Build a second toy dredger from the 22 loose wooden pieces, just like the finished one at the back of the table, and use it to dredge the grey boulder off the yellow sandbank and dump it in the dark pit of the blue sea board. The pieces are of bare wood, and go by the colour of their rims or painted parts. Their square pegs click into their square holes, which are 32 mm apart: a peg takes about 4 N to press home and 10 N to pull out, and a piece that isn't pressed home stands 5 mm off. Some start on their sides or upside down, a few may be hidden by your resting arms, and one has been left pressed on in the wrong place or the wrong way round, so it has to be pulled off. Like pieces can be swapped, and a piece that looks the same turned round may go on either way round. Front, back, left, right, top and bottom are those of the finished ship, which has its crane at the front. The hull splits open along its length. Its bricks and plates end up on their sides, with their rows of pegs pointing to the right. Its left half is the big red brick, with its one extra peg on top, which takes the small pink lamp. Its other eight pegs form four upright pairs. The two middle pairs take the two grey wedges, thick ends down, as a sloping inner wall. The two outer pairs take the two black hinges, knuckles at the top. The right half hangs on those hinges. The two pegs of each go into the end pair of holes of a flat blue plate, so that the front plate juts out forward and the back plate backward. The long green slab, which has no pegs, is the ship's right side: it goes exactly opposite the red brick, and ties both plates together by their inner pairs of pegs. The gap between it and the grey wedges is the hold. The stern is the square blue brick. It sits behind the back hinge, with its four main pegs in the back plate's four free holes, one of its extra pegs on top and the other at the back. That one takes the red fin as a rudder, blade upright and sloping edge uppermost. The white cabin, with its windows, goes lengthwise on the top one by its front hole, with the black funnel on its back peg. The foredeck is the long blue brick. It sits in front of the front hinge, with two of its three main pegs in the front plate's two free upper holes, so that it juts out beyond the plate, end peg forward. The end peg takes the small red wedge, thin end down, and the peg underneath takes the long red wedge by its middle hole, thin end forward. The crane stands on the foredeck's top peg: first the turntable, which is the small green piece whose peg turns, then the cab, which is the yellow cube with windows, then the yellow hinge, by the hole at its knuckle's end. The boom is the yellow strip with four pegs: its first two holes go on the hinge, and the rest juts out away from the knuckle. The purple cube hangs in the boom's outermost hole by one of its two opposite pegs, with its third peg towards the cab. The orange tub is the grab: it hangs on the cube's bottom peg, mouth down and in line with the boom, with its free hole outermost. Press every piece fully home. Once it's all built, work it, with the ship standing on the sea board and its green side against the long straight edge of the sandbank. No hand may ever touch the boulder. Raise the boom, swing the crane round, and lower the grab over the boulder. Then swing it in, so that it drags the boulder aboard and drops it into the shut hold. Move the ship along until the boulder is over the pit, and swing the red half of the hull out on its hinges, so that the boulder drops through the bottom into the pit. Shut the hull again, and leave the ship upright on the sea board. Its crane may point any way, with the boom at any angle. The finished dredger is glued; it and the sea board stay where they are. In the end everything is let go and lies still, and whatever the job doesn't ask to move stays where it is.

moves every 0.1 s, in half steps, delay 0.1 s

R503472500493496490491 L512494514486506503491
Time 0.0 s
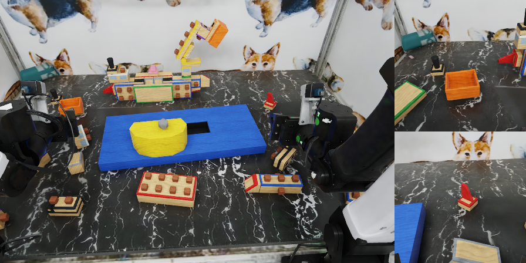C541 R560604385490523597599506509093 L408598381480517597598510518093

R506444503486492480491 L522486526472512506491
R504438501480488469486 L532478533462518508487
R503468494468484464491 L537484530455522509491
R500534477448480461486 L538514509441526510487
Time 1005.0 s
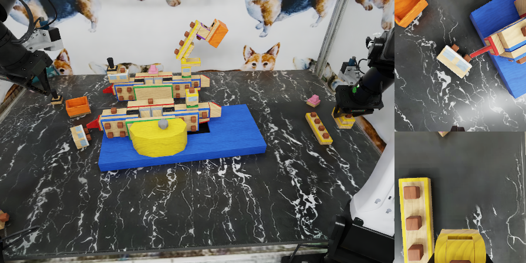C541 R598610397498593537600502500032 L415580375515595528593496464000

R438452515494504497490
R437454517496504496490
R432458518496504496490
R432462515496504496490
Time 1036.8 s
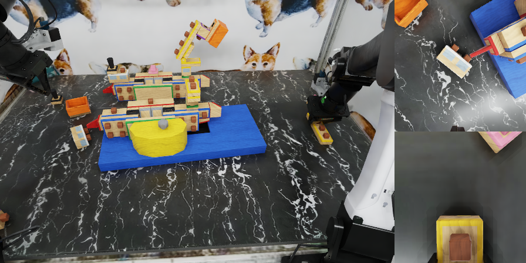C541 R591625403500593537600500501031 L415580375515595528593496464000

R500500497500500500469
R500500497500500500469
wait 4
L502512474492508509514
L503522448482518519514
R500488497 L503538425474526527526
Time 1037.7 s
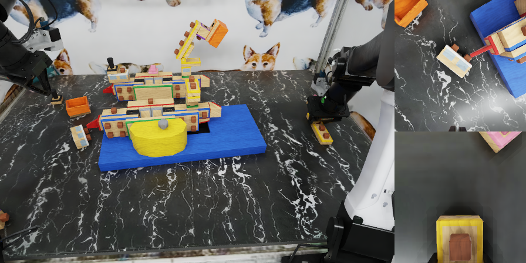C541 R591625403500593537600500501031 L416582372513596524592498460016

R500476497 L498546410471530533516
R500476497 L492530431478522526508
R500456500 L487530432479524527515
R500436503 L483532431478526529515
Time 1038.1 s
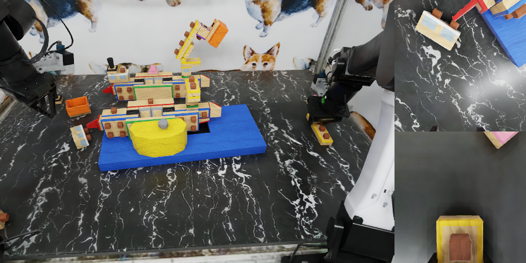C541 R590626402500594535600500501031 L417588364505599512587502450034

R502408507 L482542415474532533523
R503386511507498498490 L480540411471536533515
R503406508507500498490 L480524437481526526508
R500408500 L476522438481528526500
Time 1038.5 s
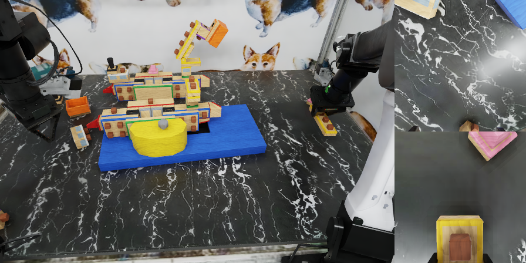C541 R591613405500593537600499501031 L416595352492600499577506436057

R498412490 L473526433478530529500
R498428490 L469532420472536532500
R500444494 L466532417471538533500
R498464493 L460528417471538533500
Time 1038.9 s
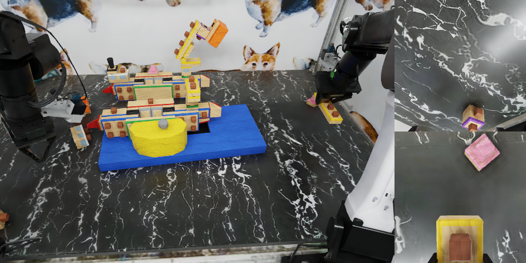C541 R590606404500593536600500501031 L413601341478597490564507424057

R499476496 L458524420469540534500
R500474500 L456520424471538533500
R501474504 L456516433474536530500
R501472504506498500490 L461512443476530527500
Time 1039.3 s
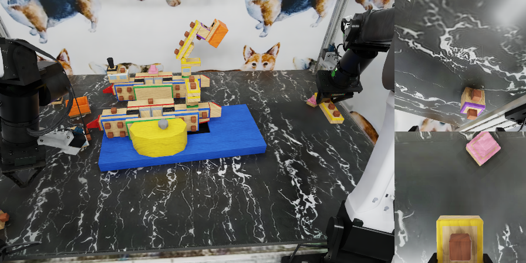C541 R590606403500594535600500501031 L409605332465592484550504414057

R503472506506498500490 L464508454481526523500
R502472507507498498490 L467506462483520520500
R500472508508498500490 L471506467486518517500
R502474507508498500490 L475504474489516514500
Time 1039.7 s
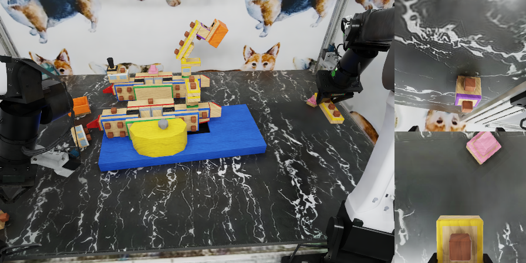C541 R590606402500594534600500501031 L406608326456588481541501409057

R502474507508500500490 L480504478492514511500
R500474508508498500490 L480504481492512511500
R500474508508498500490 L480504478492512511500
R500474508508498500490 L480504478490512510500
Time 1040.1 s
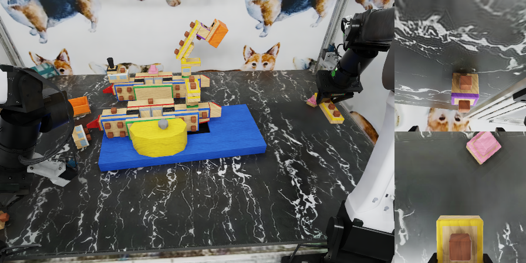C541 R590606402500594534600500501031 L404609325453586481537500407057

R500474508508498500490 L483500483492510509500
R500474508508498500490 L487496488493508507500
R500474508508498500490 L488496489494506509500
R500474508508498500490 L488496489494504509500
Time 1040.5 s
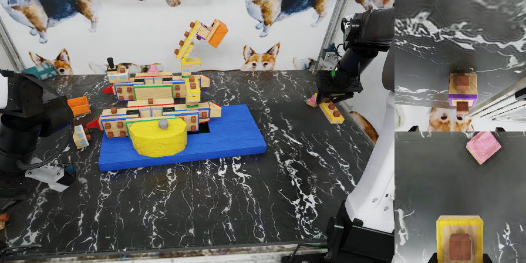C541 R590606402500594534600500501031 L404610324451585482535499406057

R499474507508498500490 L488496489494504506500
R499476507507498498490 L488496489494504506500
R499482507 L490496487494502506500
R500490506 L490496487494504506500
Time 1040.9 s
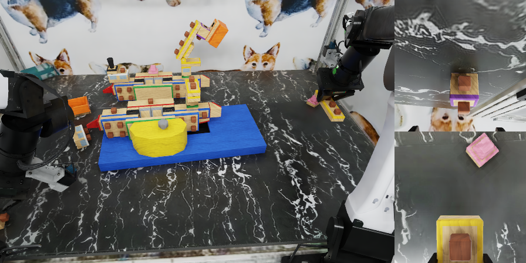C541 R590603403500593537600500501031 L404610324451585482534500406057

R500494506 L488494486494502506500
R501494504 L488494486493502507500
R501494504 L488494486493502507500
R501494504 L488494486493502507500
R500494506 L488494486493502507500
R500494506 L488494486493502507500
R500496503 L488494486493502507500
L488494486493502507500
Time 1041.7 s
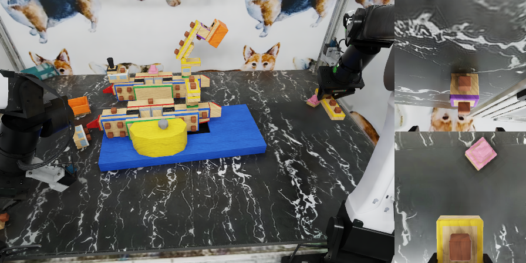C541 R590603403500593537600499501031 L404610324451585482534500406057

L488494486493502507500
L490496485494502506500
L490496485493502504500
L491496486493502504500
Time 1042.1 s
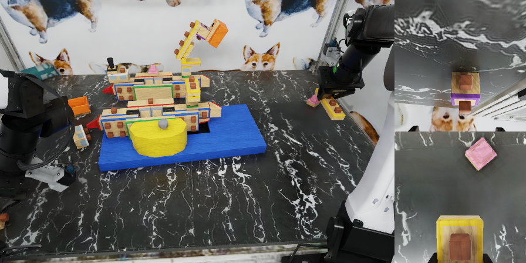C541 R590603403500593537600499501031 L403610324450585482534500406057

L493494487494502506500
L493494487494502506500
L491494486494502506500
L491496486493502504500
L491496486493502504500
L481516482493498504500
L471532478493496504500
L467542479496496504500
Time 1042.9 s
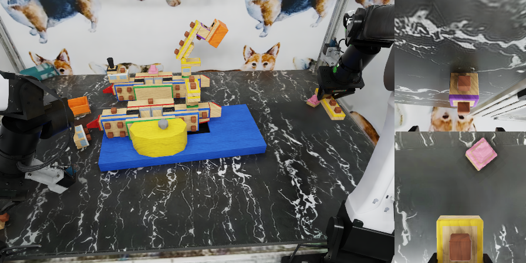C541 R590603403500593537600499501031 L401613322450584479535498407057

L473534491497498503500
L477528498
L479524499
L480524495
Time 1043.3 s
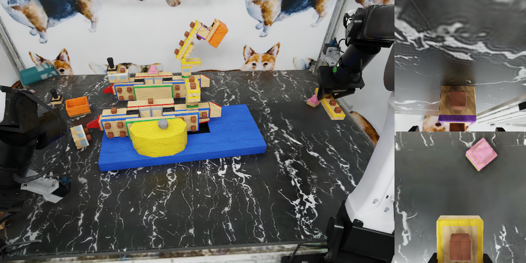C541 R590603403500593537600499501031 L398618321451585479537499407057

L481520493
L483516495
L484516493
L483516492496502504500
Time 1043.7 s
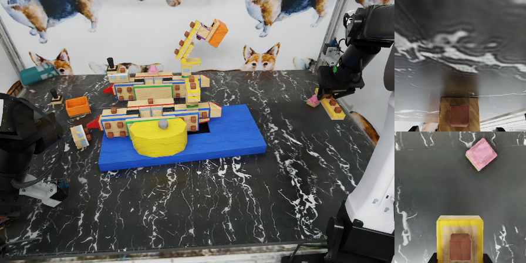C541 R590603403500593537600499501031 L397621321451585480536499407057

L486512492496502504500
L487510490496502504500
L489506492496502504500
L490504490494500503500
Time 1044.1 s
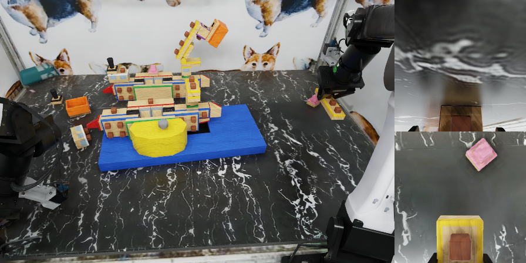C541 R590603403500593537600499501031 L396622321450585481536500407057

L491502492494500503500
L491502492494500503500
L493500490494502503500
L493500490494500503500
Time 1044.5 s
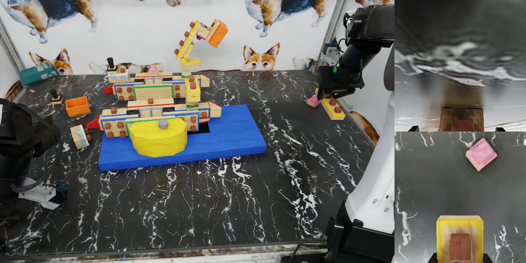C541 R590603403500593537600499501031 L396622321451585481536500407057

L493500490494500503500
L493500490494500503500
L493500490494500503500
L493500490494500503500
L493500490494500503500
L494500489494500503500
L496500490494502503500
L497500492
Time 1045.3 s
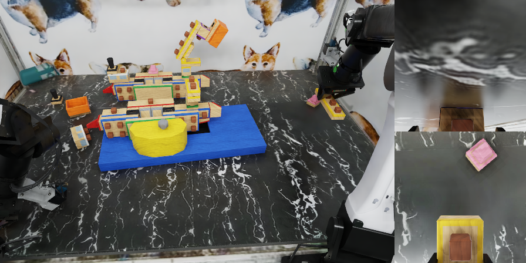C541 R590603403500593537600499501031 L395622320450584480536499407057

L497500494
L500500494
L500500494
L500498494
L499498496
L499498496
L500498494
L500498494
L499498496
L500498494
L500498494
L500498494
L500498494499500501460
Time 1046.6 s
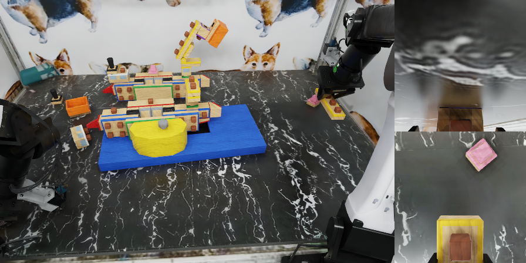C541 R590603403500593537600499501031 L395622320449584480536499407057

L500498494499500501460
L500500494499500501461
L500498497497500500469
L500498497499500501469
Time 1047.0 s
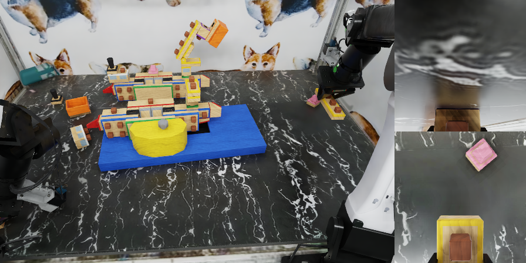C541 R590603403500593537600499501031 L395622320449584479536499407031

L500498497499500501469
hold
hold
hold
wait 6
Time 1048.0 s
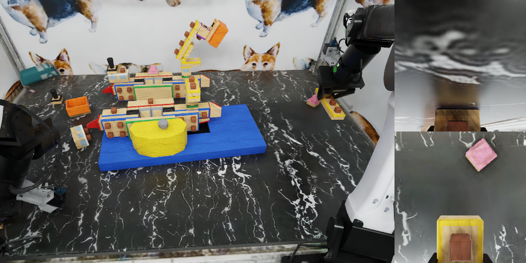C541 R590603403500593537600499501031 L395622319449583479536498407031

hold
hold
L501488501
L501476501
R493472510503498500490 L500464503
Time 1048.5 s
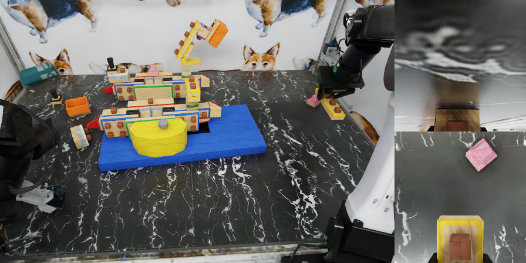C541 R590603403500593537600499501031 L395622319449583477536497407031

R485446521508494500490 L500456506
R482422530513492498490 L501452504
R465420533516486498490 L506464497501492493490
R448428531516482498490 L510474490501482490490
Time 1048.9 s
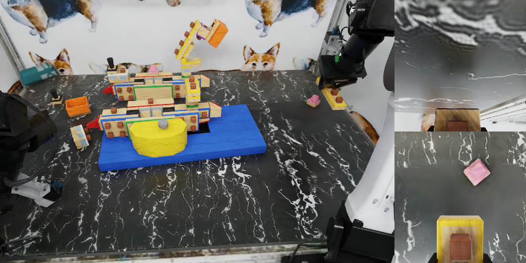C541 R589593409501589545600498503031 L395616320449583478537498407031

R438434529517480497490 L515484484501474484490
R456458519511484497490 L515492487503478486490
R455458521514484497490 L520496488503474483490
R451454528520482497490 L524500490504472482490
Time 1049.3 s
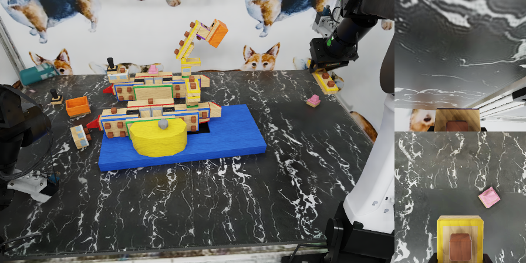C541 R581585412497586551599496511031 L396614317454585472546495411031

R440444536525478497490 L527500490505466480490
R427434544531474497490 L528502491505466480490
R424430544534474497490 L531504491504464479490
R429432542534476497490 L532504492502464480490
